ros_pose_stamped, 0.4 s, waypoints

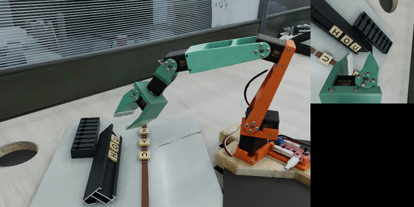R 200 -17 74, 55 -8 -83, 70 -51 50, 21. Camera 53 400 298, 21 -88 -42, -97 -23 -1
pose: {position: {x: 0.2001, y: -0.0167, z: 0.0737}, orientation: {x: 0.838, y: 0.463, z: 0.230, w: 0.174}}
gripper: {position: 0.0208}

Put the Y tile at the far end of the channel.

pose: {position: {x: 0.1891, y: -0.0236, z: 0.0669}, orientation: {x: 0.755, y: 0.628, z: 0.115, w: 0.148}}
gripper: {position: 0.0207}
